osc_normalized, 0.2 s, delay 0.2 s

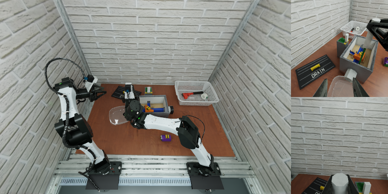R 369 152 360, 98 3 17, 2 -100 5, 20. L 367 330 333, 52 -80 -31, -84 -55 0, 40. Camera -140 71 865, 65 -1 -76, 0 -100 2

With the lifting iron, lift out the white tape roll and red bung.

[-0.003, 0.007, -0.003, -0.002, 0.006, 0.003, 0.88, 0.000, 0.000, 0.000, 0.000, 0.000, 0.000, 0.14]
